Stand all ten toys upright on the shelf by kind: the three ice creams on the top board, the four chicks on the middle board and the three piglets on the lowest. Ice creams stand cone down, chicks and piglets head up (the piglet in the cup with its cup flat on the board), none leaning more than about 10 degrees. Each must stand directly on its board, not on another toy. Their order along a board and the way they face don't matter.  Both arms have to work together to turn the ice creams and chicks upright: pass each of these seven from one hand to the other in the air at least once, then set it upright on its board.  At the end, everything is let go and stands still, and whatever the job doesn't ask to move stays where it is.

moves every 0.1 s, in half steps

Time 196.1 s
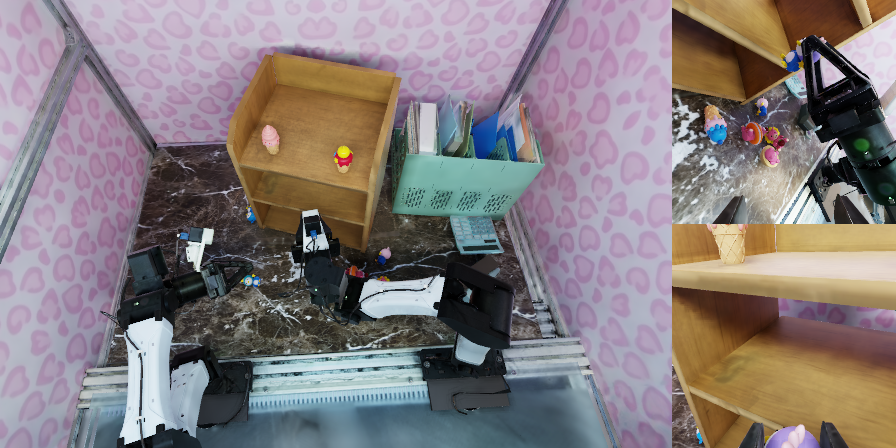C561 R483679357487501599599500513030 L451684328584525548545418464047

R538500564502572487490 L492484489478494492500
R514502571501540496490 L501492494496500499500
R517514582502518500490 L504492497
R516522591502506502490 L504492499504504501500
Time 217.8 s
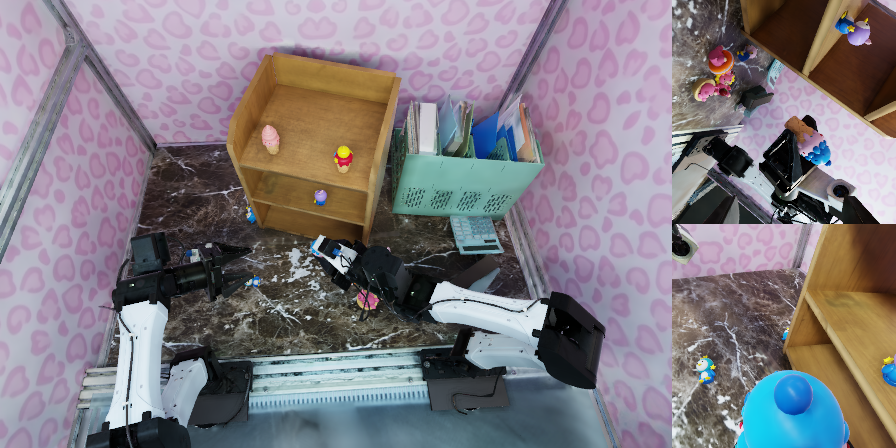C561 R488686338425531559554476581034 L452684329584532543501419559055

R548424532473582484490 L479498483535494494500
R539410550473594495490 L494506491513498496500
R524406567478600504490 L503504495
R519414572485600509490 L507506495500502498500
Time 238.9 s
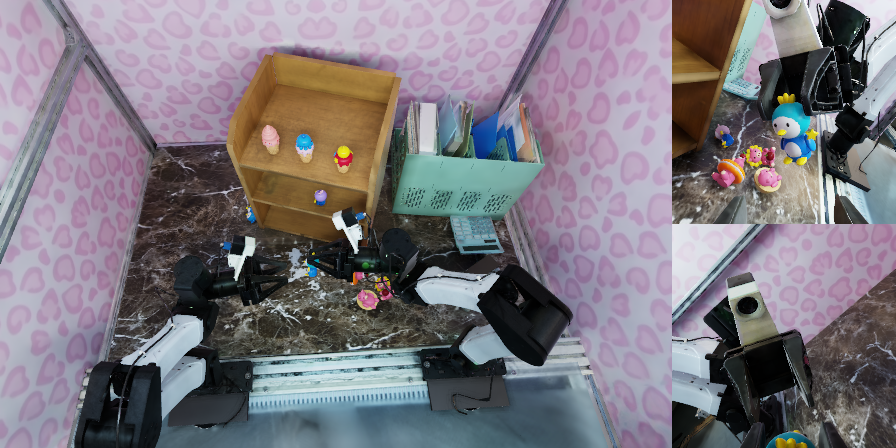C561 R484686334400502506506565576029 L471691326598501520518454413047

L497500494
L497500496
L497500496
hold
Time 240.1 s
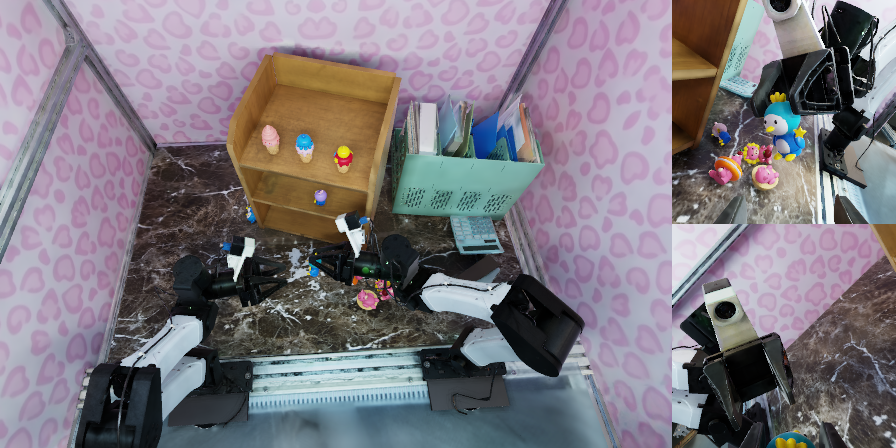C561 R486687335403508523522564574029 L471692325598501519517454413047

R550494566518594464490
R563498570519600458490
R563504570524602449490
R563502570527602445490
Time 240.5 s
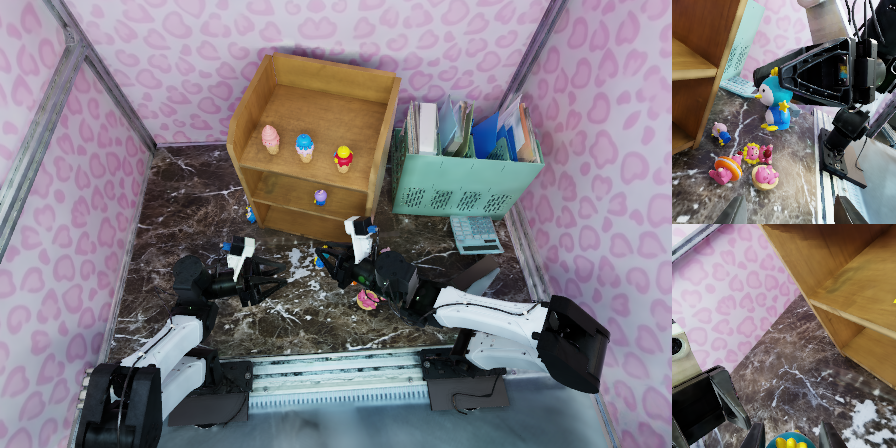C561 R491684339422519560560550562029 L471692325598501519517454413047

R566488564531602444490
R571478559535604443490
R569472549537604443490
R568466541539604444490
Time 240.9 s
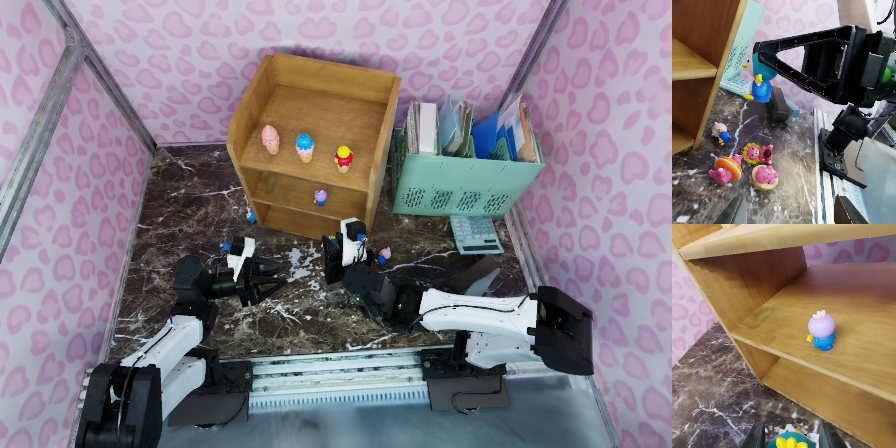C561 R495681344461521589591523535029 L471692325598501519517454413047

R560468532538600449490
R553470525538594451490
R538478522527572467490
R524484520519552482490
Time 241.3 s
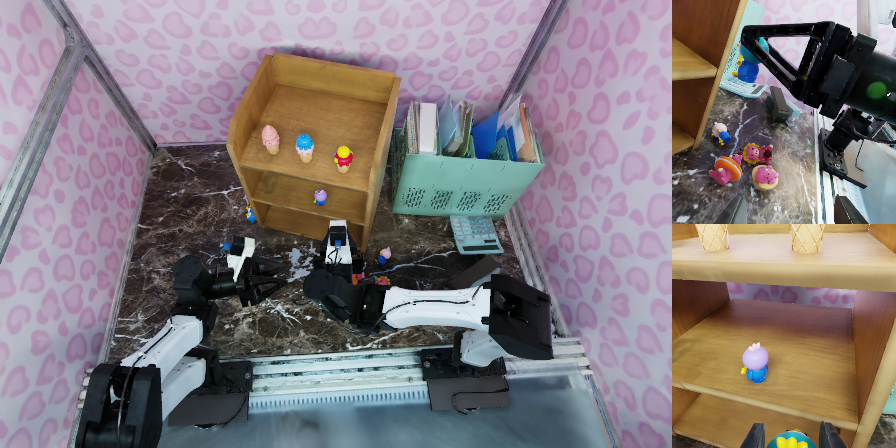C561 R499679348500510599600499500029 L471692325598501519517454413047

R517482513511532496490
R512486510508520499490
R507488505506512499490
R503492506504510499490
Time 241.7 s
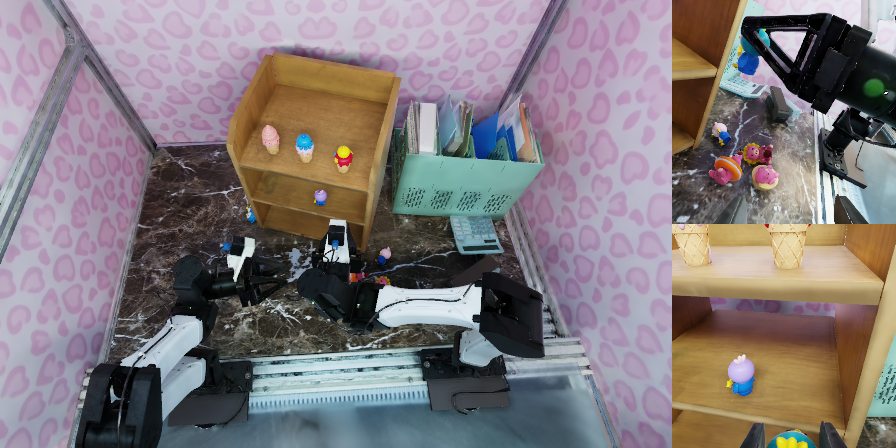C561 R500678348508507599600499492029 L471692325598501519517454413047

R503494504504508497490
R503496506502508498490
R501496504502506498490
R498498502
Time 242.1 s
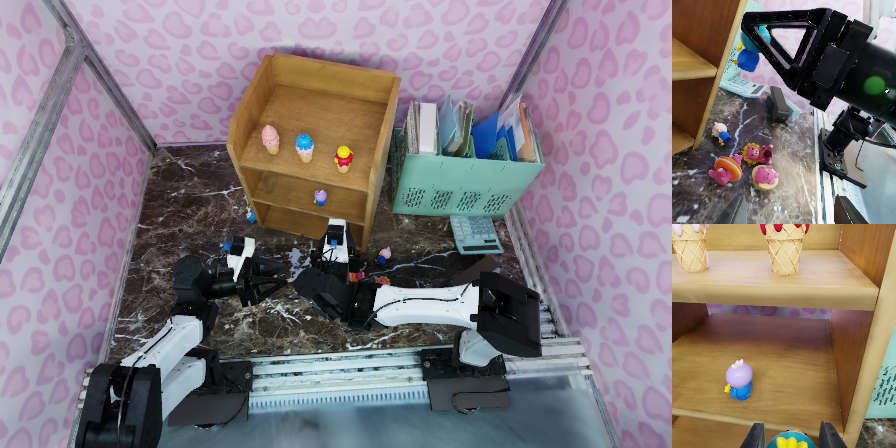C561 R500677349510506599599499490029 L471692325598501519517454413047

hold
hold
hold
hold
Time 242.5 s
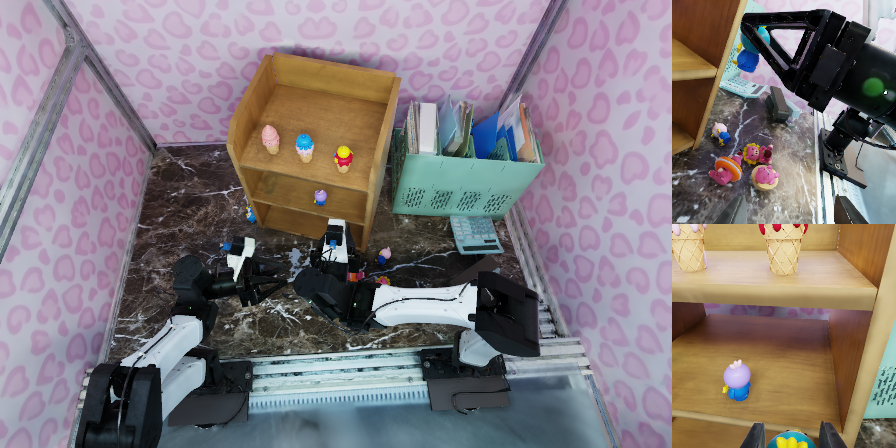C561 R500677349511506599599498489029 L471692325598501519517454413047

hold
hold
R497508515498498498490
R492514526497494496490
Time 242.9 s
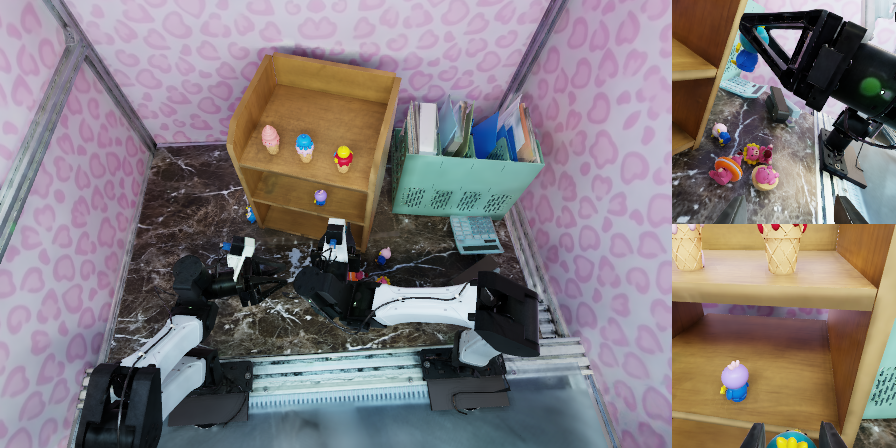C561 R500678350512506599599497488029 L471692325598501519517454413047

R493514542498492498490
R490510546498490502490
R493512552500488502490
R492516556502488502490
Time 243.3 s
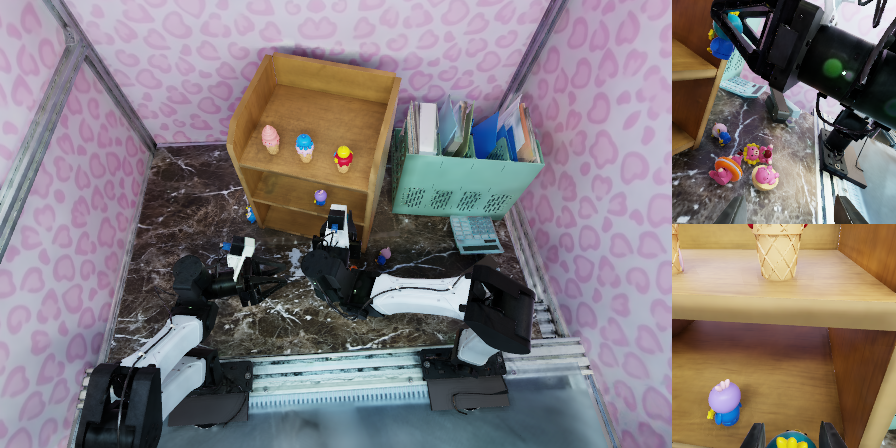C561 R502678358513506599599498487029 L471692325598501519517454413047

R493518566502488502490
R490518573505488503490
R496526568503488504490
R496534560502488502490
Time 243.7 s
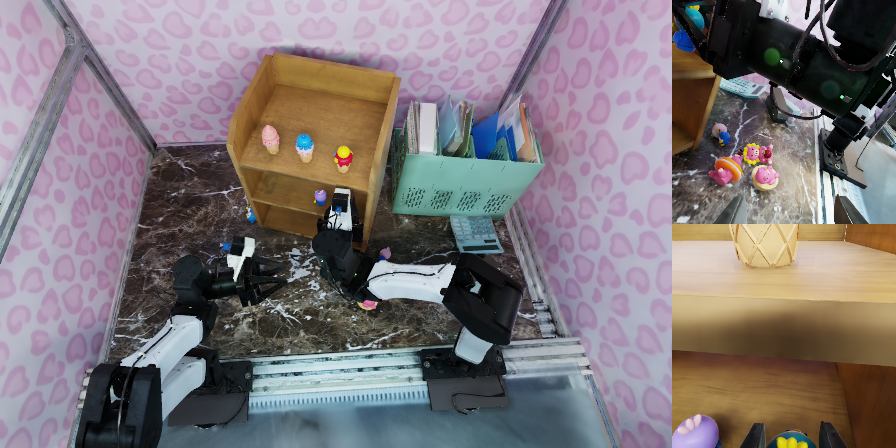C561 R504683370514506599599497486029 L471692325598501519517454413047

R494536536503490504490
R492538514501492504490
R491534497501492504490
R492528491501492504490
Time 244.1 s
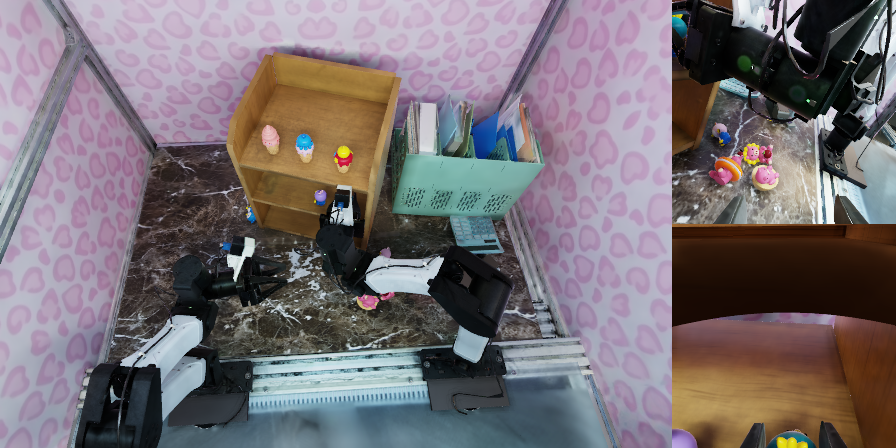C561 R505687374515506599599498485029 L471692325598501519517454413047

R492520491500492502490
R491516494500492500490
R491514494500492500490
R493514493498492498490
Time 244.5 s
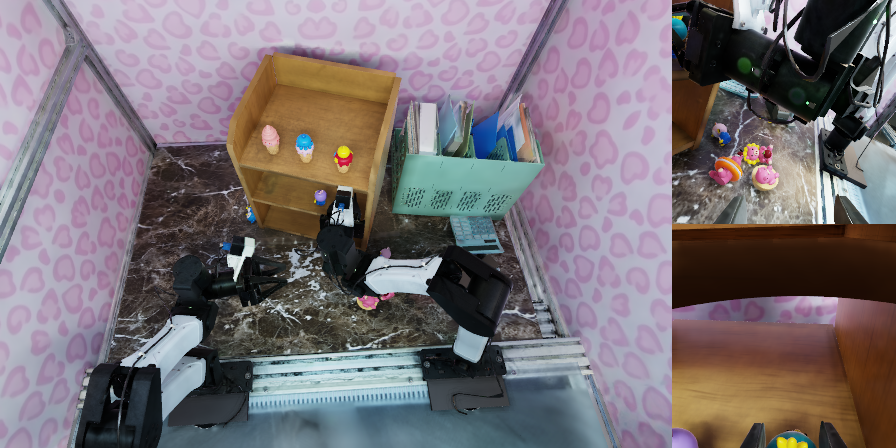C561 R505687374515505599599499485029 L471692325598501519517454413047

R493514493498492498490
R493516493498492498490
R493516493498492498490
R493516493498492498490
R493514493498494498490
R493512495
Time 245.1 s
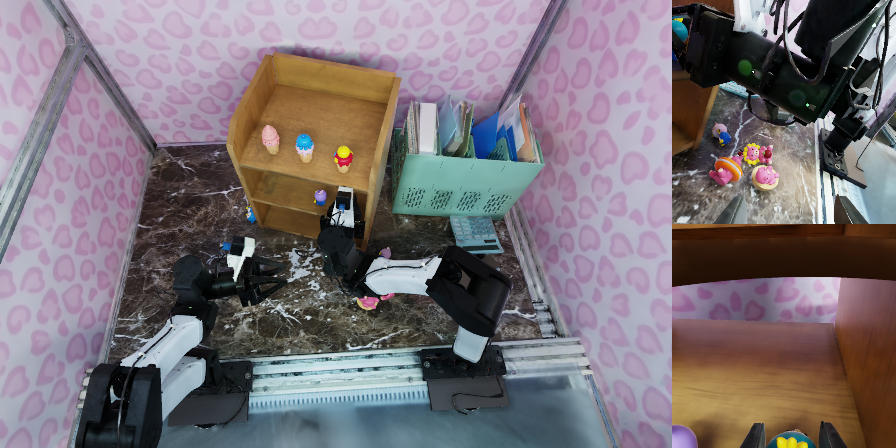C561 R505687374514505599599500486029 L471692325598501519517454413047

R493512495
R493512495
R493510495497496496490
R493510495497496496490
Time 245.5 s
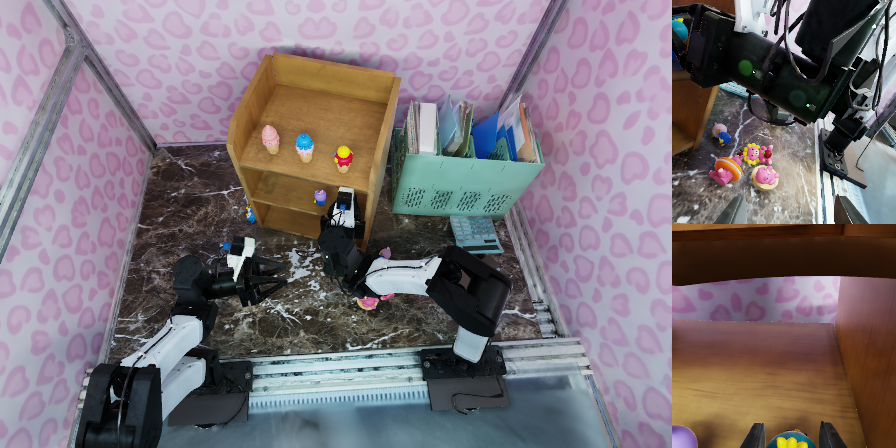C561 R505687374514505599599501486029 L471692325598501519517454413047

R493510495497496496490
R495510497497496496490
R496510499497498494490
R498510498497498494490
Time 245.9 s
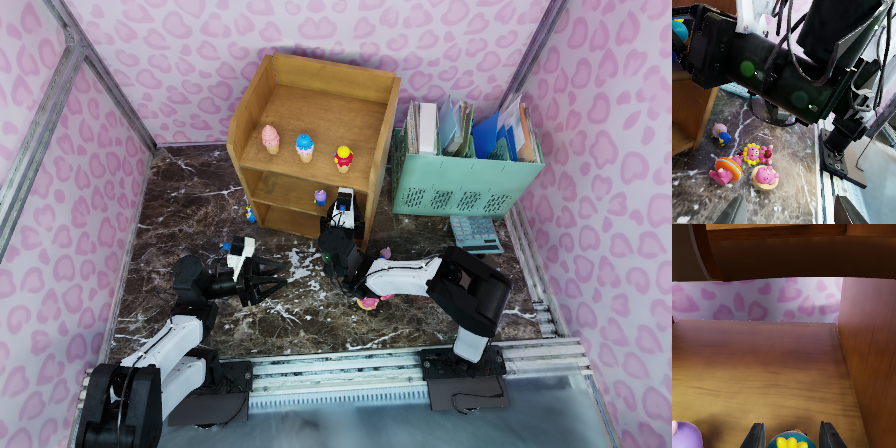C561 R504687374513505599599501487029 L471692325598501519517454413047

R498510498
R498508500
R498508500
R498508500
R498508500
R498508500
R498508500
R498508500
R498508500
R498508500
R498508500499498496515
R498508500499498496515
R498508500499498496514
R505480507505506507500
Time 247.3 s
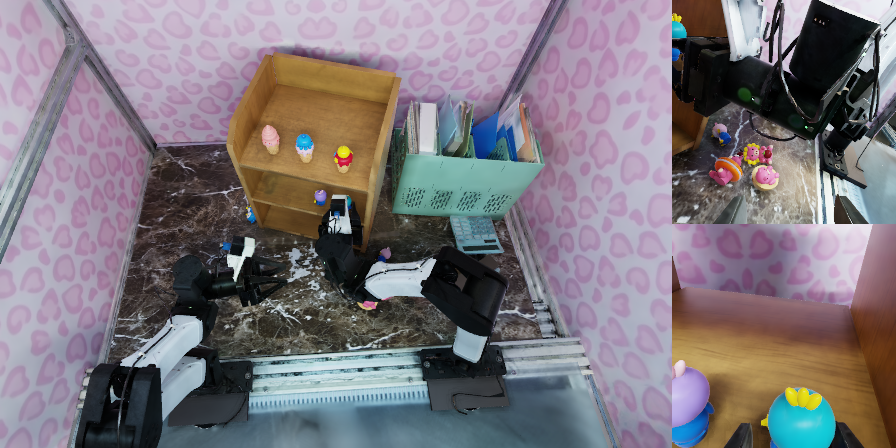C561 R502694372508509599599492493042 L471692325598501519517454413047

R512456508511510514500
R512458508511510514500
R512458508509510515500
R509462505508508513500
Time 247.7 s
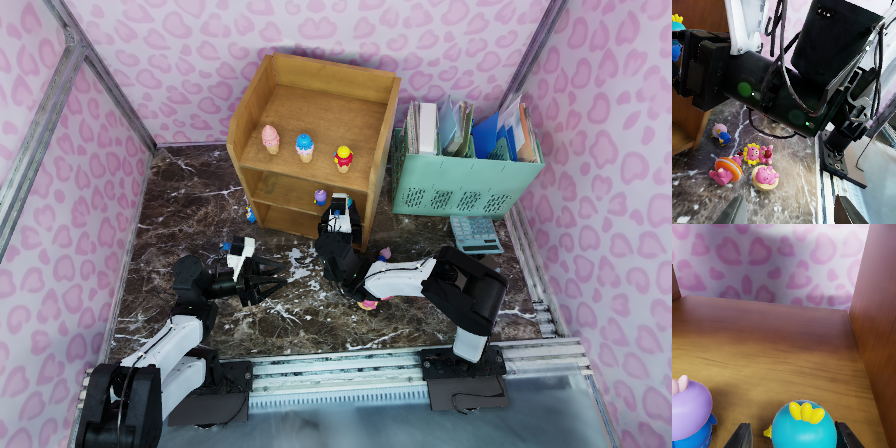C561 R502692373509508599599495491042 L471692325598501519517454413047

R511474494506508509500
R514484485503508506500
R514490475500508502500
R512498465498506500500
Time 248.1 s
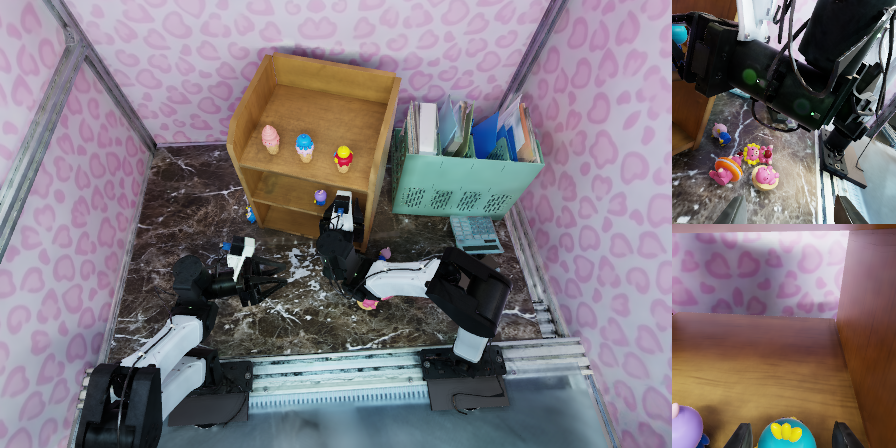C561 R504688372514505599599499486042 L471692325598501519517454413047

R505496446
R502494433497504496500
R504492418497502492500
R505492412494502491500
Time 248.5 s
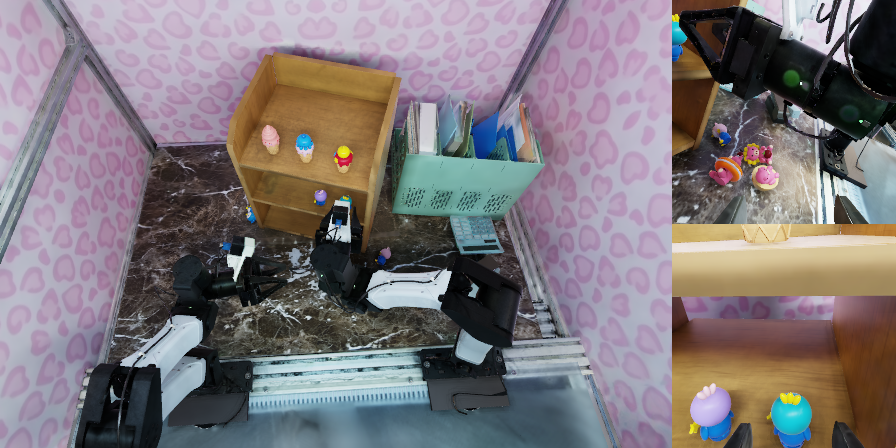C561 R502683361513505599599502487042 L471692325598501519517454413047

R502514418488490490500
R497534427484480491500
R524576453468476493505
R549612469455472496505
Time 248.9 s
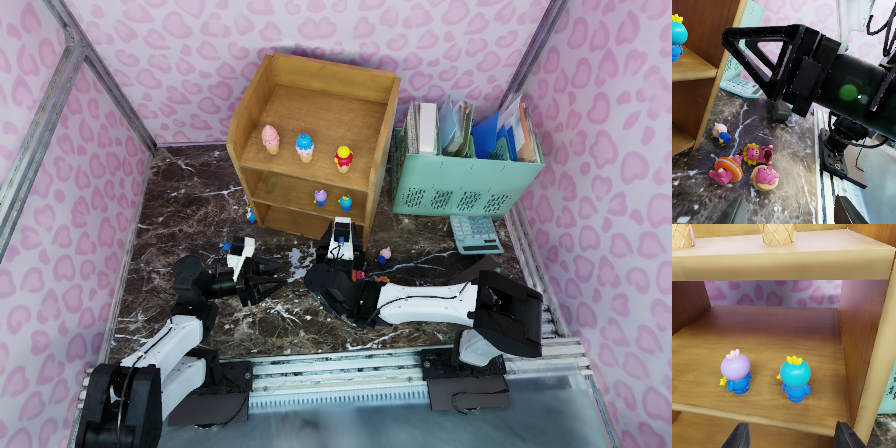C561 R502684351504511599600503496046 L471692325598501519517454413047

R568642474438476497506
R576656470427482501500
R572658469417496502505
R573658463409508504500
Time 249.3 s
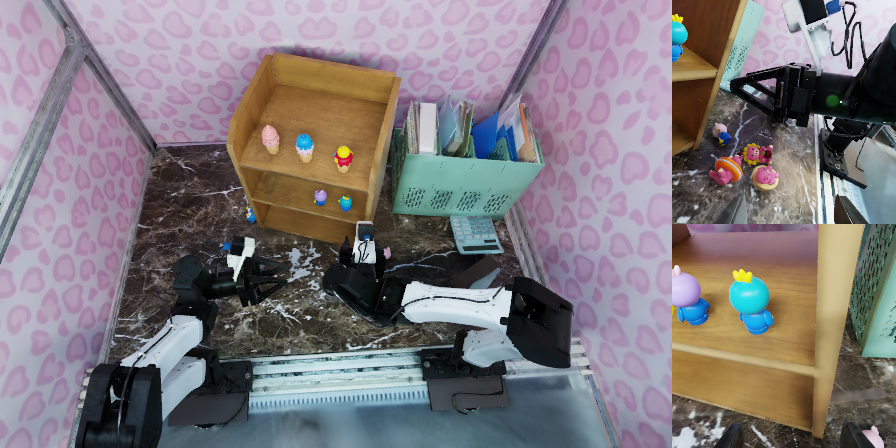C561 R512700350496540592600508501052 L471692325598501519517454413047

R572646461409524504505
R570626459412534507500
R564612460418544506500
R566608460421548504500
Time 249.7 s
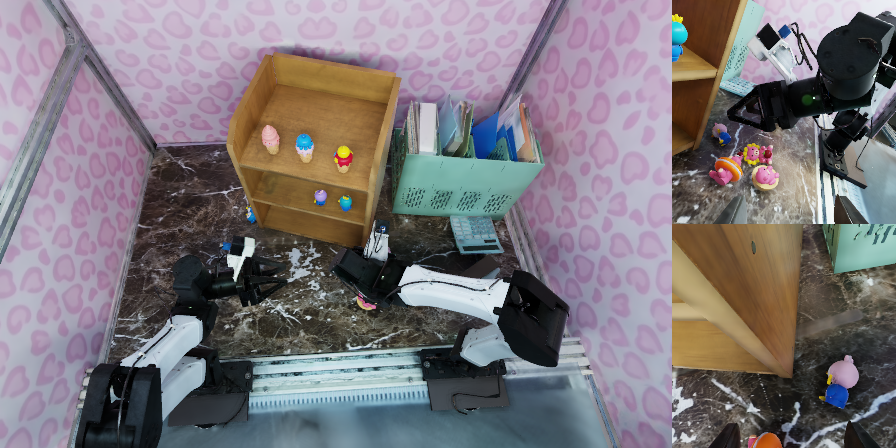C561 R520715350505570571597512481055 L471692325598501519517454413047

R553586468441540498500
R541562477460528495500
R528538477475516494500
R523526480483508493500
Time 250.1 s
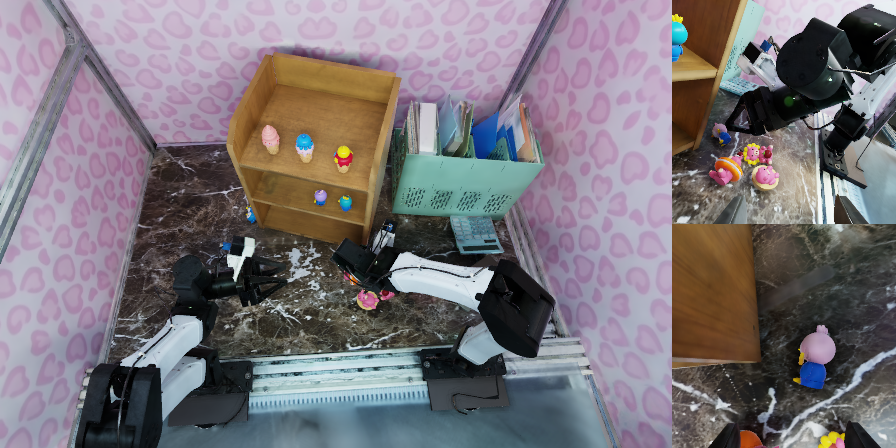C561 R524722349512581557594510467055 L471692325598501519517454413047

R521520482486506492500
R520518484488504492500
R520518484488504492500
R520518484490504490500
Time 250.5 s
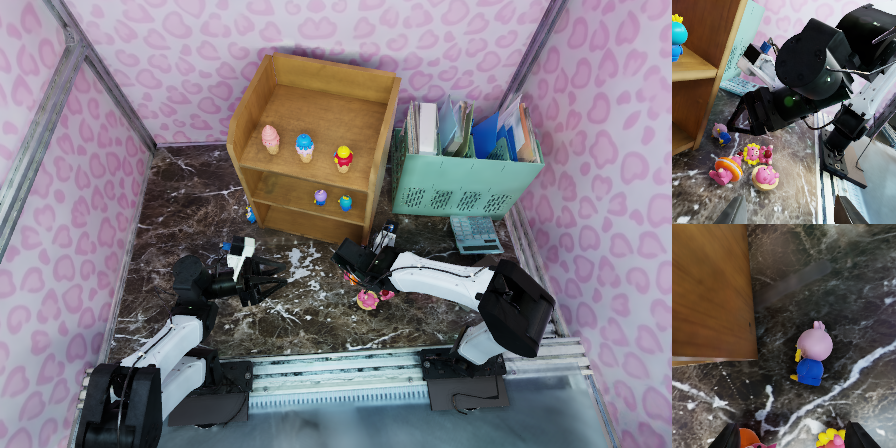C561 R525722348513582556593509465055 L471692325598501519517454413047

R518516487490504492500
R512510490493502493500
R505504495
hold
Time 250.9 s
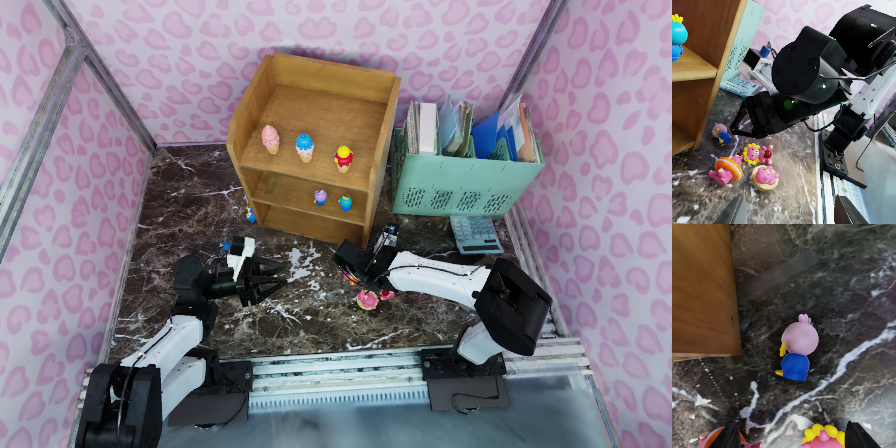C561 R526724347516584553593505464055 L471692325598501519517454413047

hold
hold
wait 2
R497516507498498502500
R494532513497496505500
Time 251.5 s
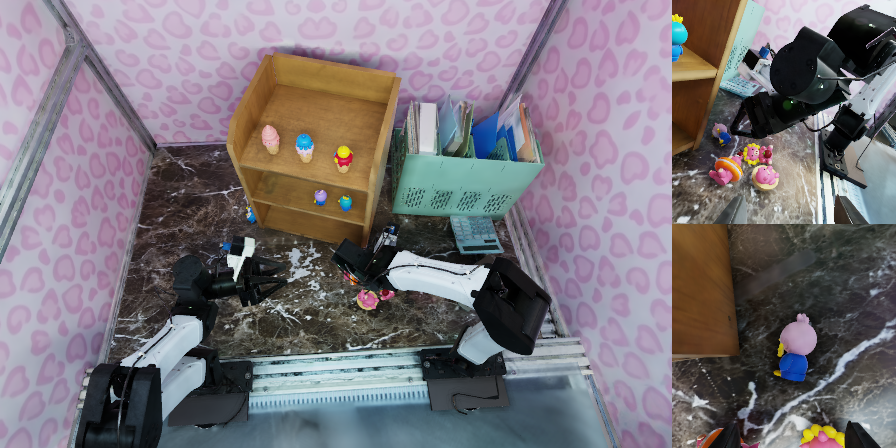C561 R527725347516584552593505463055 L471692325598501519517454413047

R498546523495494505500
R499556527497494507500
R503560528499494504500
R503560530501492504500
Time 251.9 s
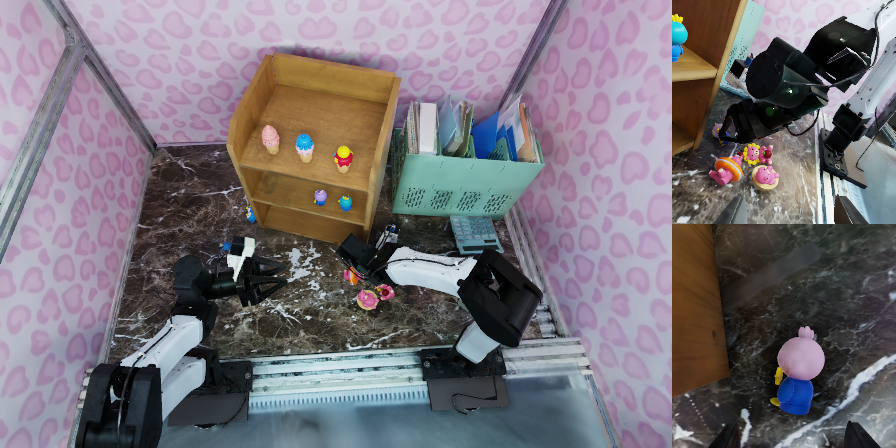C561 R528733352515586549592505462055 L471692325598501519517454413047

R505554528502494502500
R507548527502494500500
R503528518504496499500
R499512508
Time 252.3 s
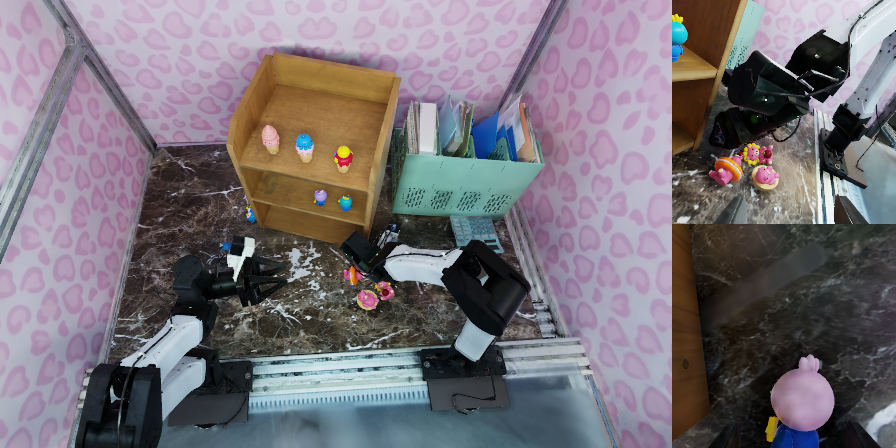C561 R529739355516586549592505462055 L471692325598501519517454413047

R498504500
R502504498
R502504498
R504506497
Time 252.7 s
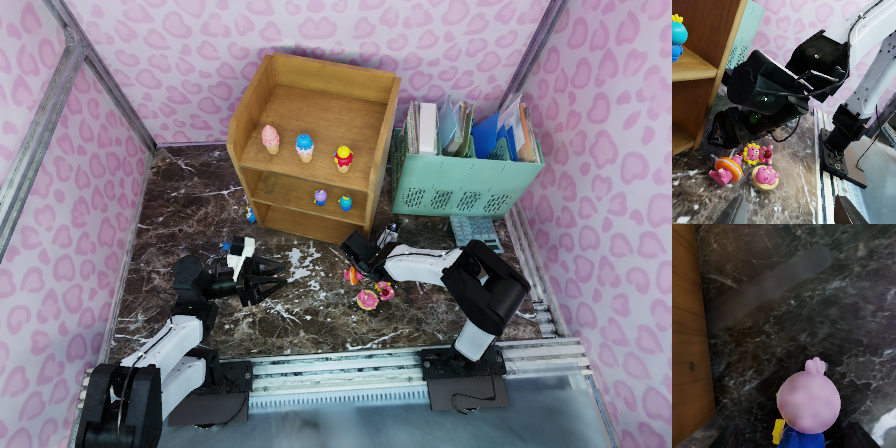C561 R529739356515585550592506462055 L471692325598501519517454413047

R503506495
R503504495
hold
hold
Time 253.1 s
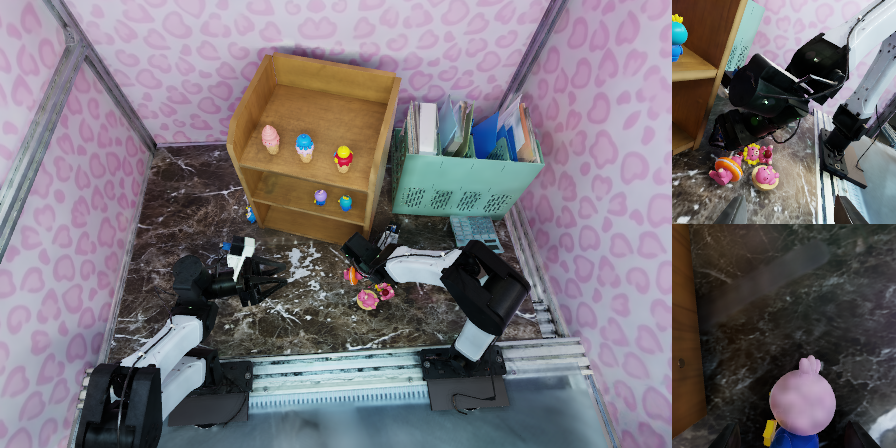C561 R530740355515585550593505463055 L471692325598501519517454413047

R500496502
hold
hold
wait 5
R502498502500502500460
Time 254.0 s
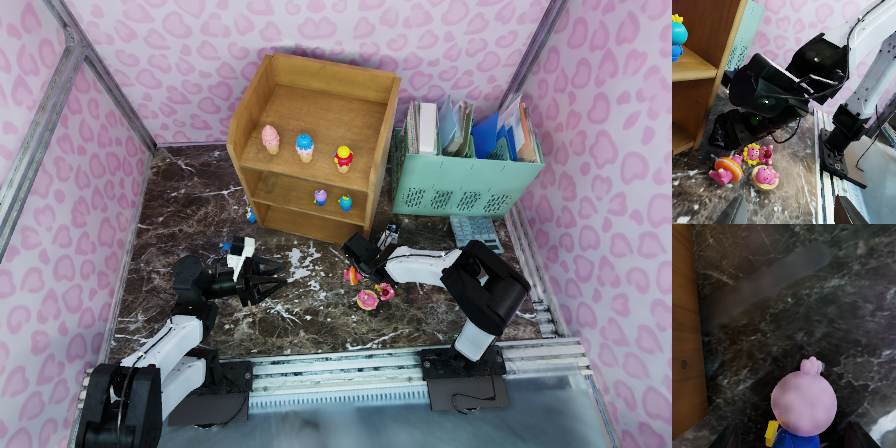C561 R530740355515585550593505463046 L471692325598501519517454413047

R502498502500502500460
R500500500500502500464
R500500500500500500474
R500500500500500500474
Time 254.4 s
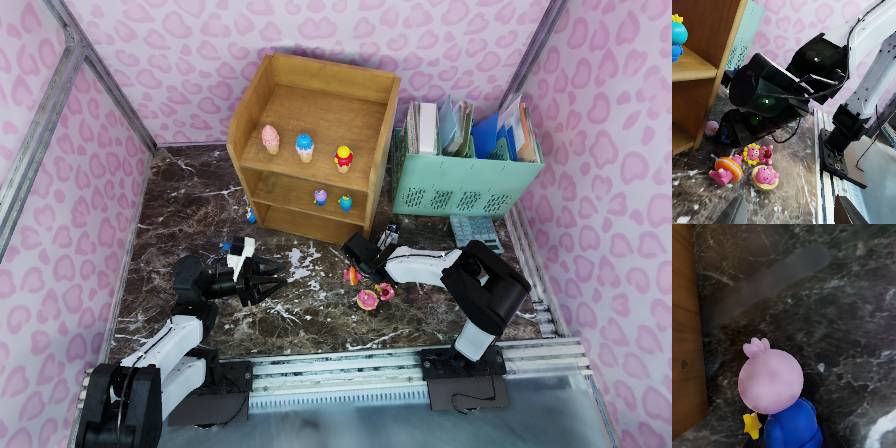C561 R530740355515585550593505463027 L471692325598501519517454413047

R500500500500502498474
R498486488496500499490 L505494505494496499500
R494472477492500501490 L508486511489494498500
R488448466490492504490 L510478512487492494500
R478430457488482510490 L514474512487492494500
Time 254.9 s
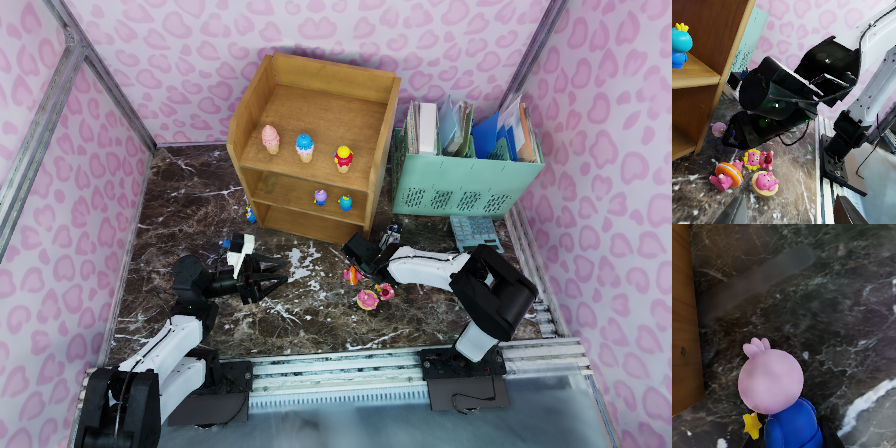C561 R530735353515586549593504464027 L471689327598500522519451415047

R447404467497470539490 L516470509488492492500
R421386477506458566490 L516462509492492491500
R408382474516446580490 L514460510494492489500
R405392466523434583490 L514458510496492489500
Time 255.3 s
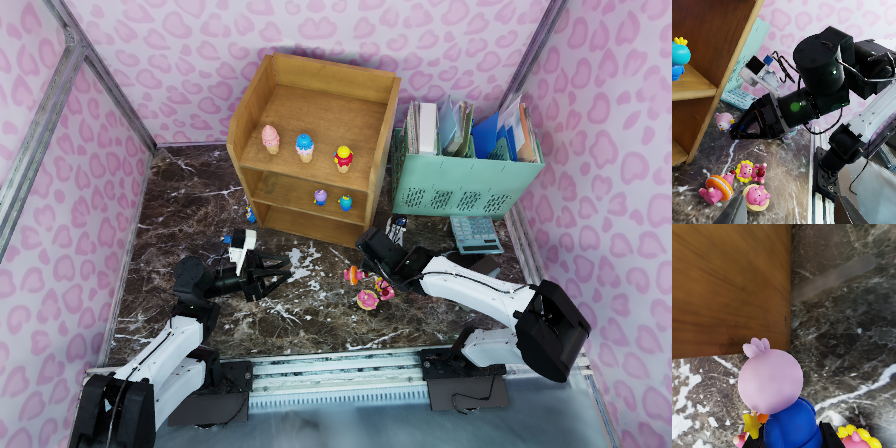C561 R523716349480581555592535482027 L474685327597497524519447417047

R410404463529432574490 L514458508496492489500
R411402465537430571490 L514458508496492487500
R408388463549428569490 L514460508494492487500
R410376461559426569490 L514466512490492488500
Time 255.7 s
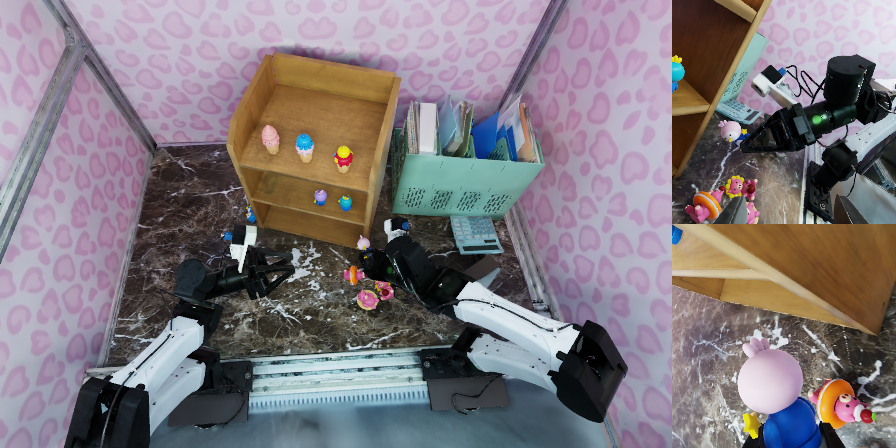C561 R515705343442560555577562514027 L476680328596493527518444420047

R411370459568426565490 L514466512489492486500
R415370456576426564490 L514466512489494486500
R424364450586428562490 L516466511489494484500
R433352443594428563490 L516466511489494484500
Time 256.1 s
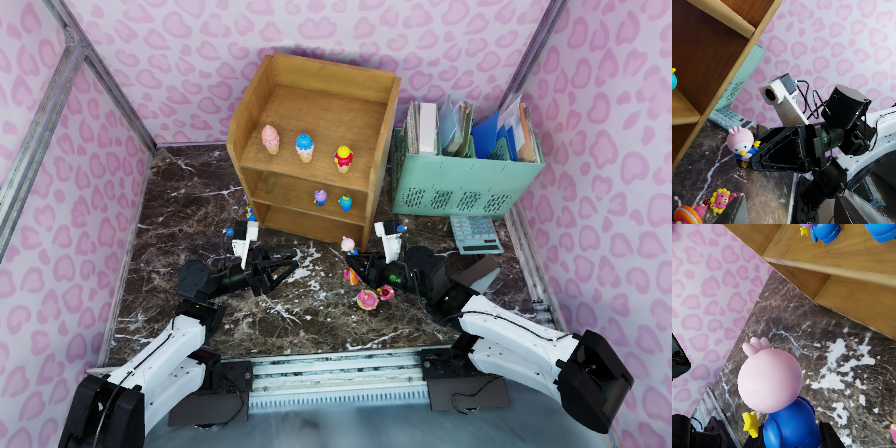C561 R506695338415527546550569552027 L478676329595489529516438424047

R438354438600432560490 L514470510491496485500
R445360432601434555490 L511474506492496487500
R456396447577450543490 L507488505495498493500
R467424463554466531490 L504498499498500498500
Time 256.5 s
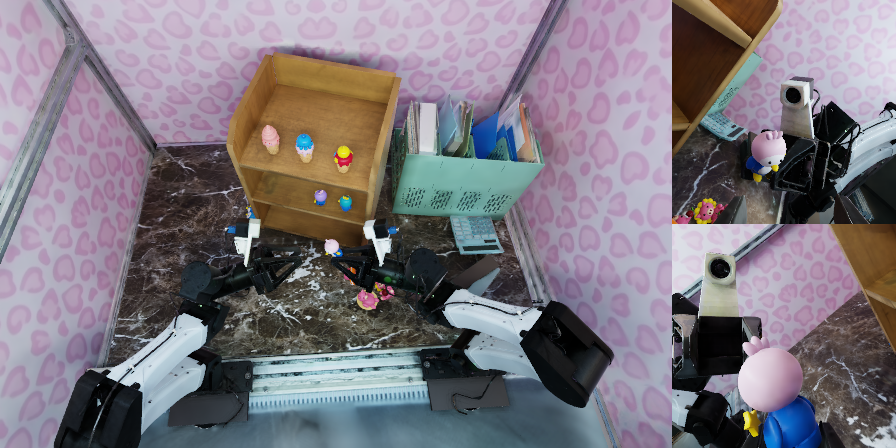C561 R497684333404498527522554581027 L480673329594486531514434426047

R483442473536478522490
R490452477525484516490
R495456481521486513490
R495464483518488511490
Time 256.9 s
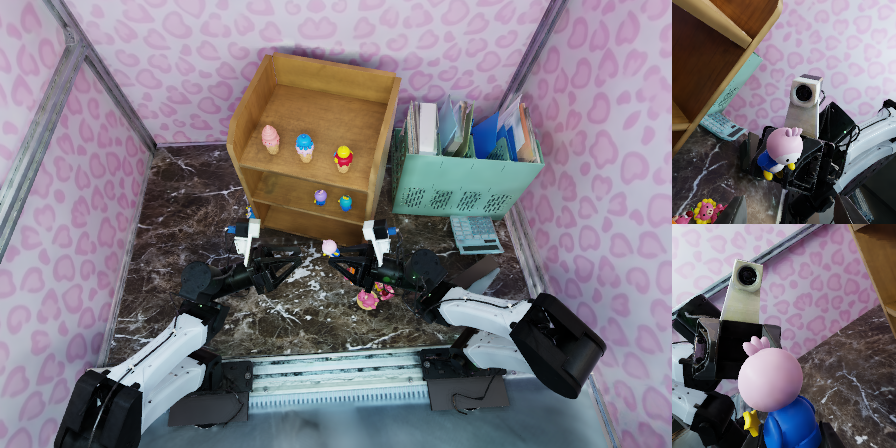C561 R496681332403492523516549585027 L480673329594486531514434426047

R495468483516488509490
R493470485516490509490
R494474489512492508490
R497480492509494505490
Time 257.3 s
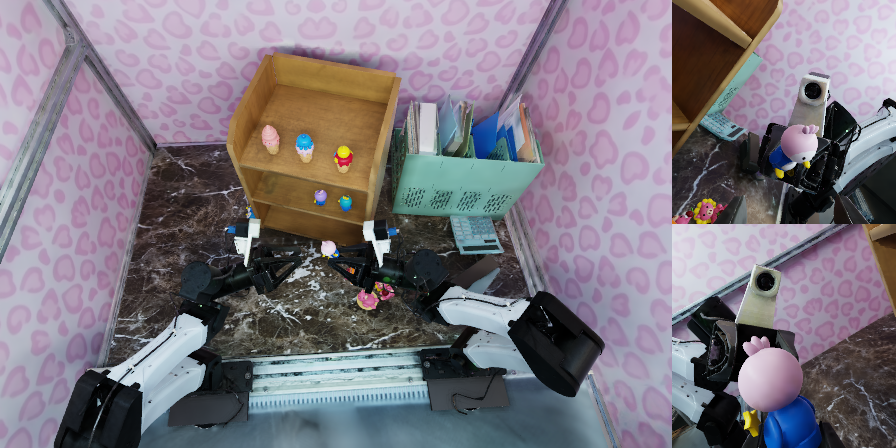C561 R496678330403488519512545588027 L480673329594486531514434426047

R499488496505496503490
R500496498
hold
R500504502
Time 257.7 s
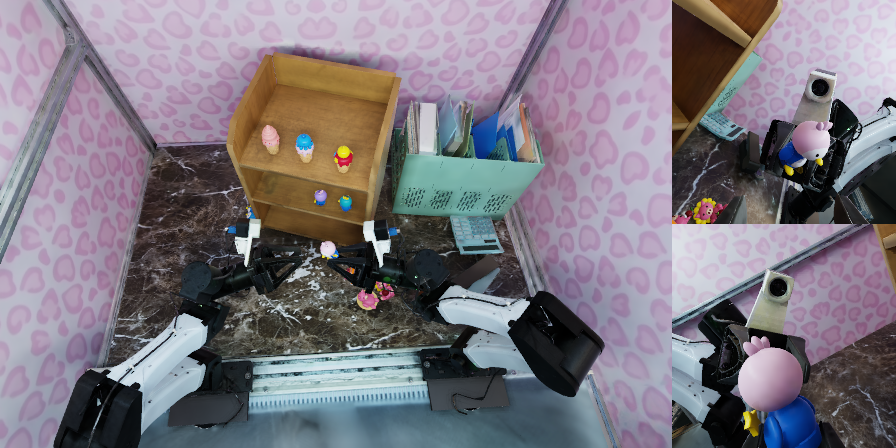C561 R496677329402486517509543590027 L480674329594486530514434426047

R501504504
R500504502
R500504502
R500504502
R500504502
R500504502
R500504502
R500504502 L504496497514498502500
L505492495529498501500
L507486495545496500500
L505482495553494499500
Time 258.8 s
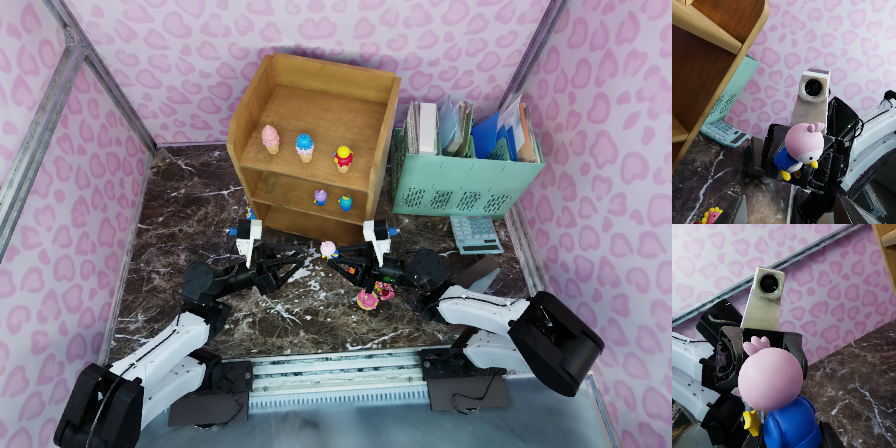C561 R496677329402486517509544589027 L481673329594483529515443419047

L505478493559494498500
L505476491560494497500
L505476493560492496500
L505472495558490494500
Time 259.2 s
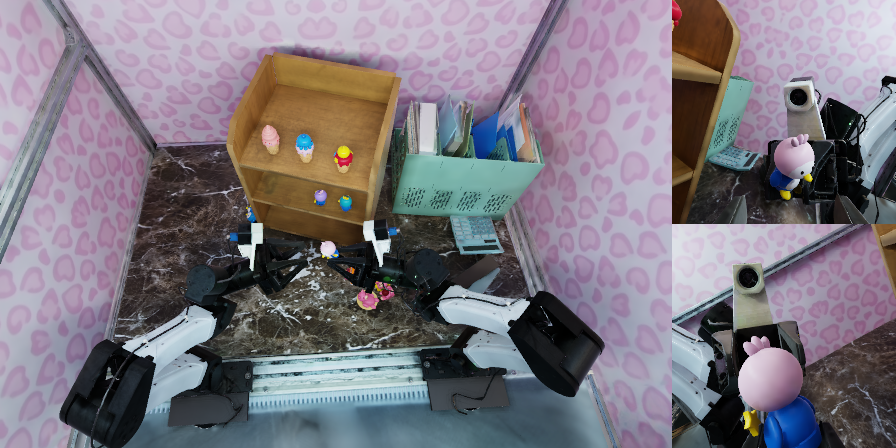C561 R496677329402486517510544589027 L483670329594476526516466408047

L513482504546490496500
L520490511534490498500
L538494518518492501500
L549496524507492503500
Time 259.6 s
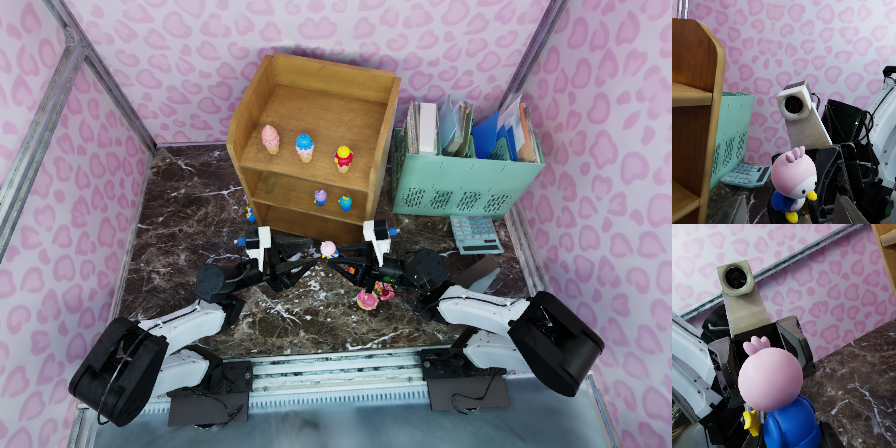C561 R496677329402486517510544589027 L488669329593472523518480404047

L552492521502494502500
L551496524496494503500
L533500516496498503500
L519498507496500501500
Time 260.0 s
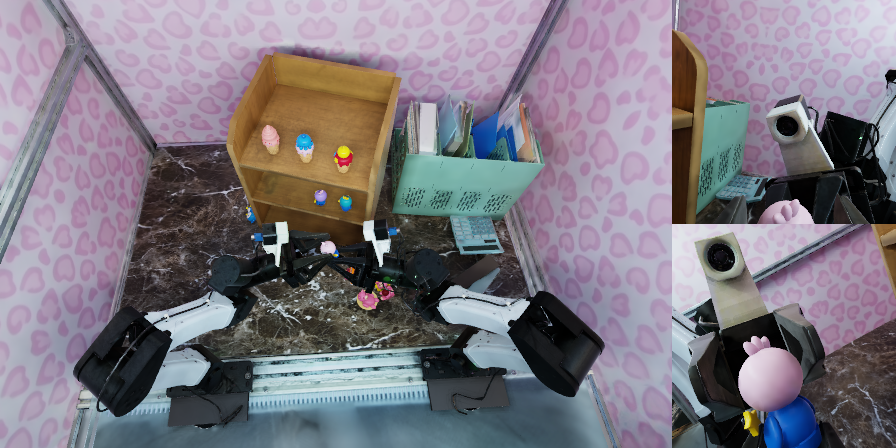C561 R496677329402486517510544589027 L496666330593471522518482403047

L505502505
L503506504
L501506504
L501506504
L501506504
L501506504
L500506502
L500504502
L500504502
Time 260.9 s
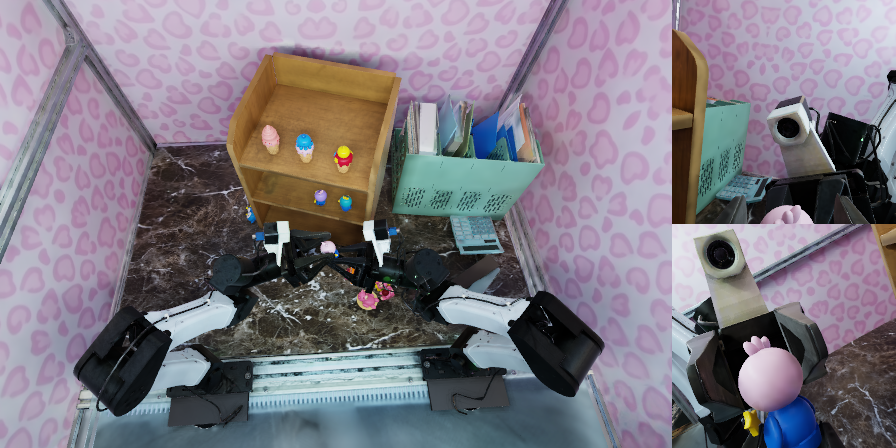C561 R496677329402486517510544589027 L496666331593471523518482403047

L500504502
hold
hold
hold
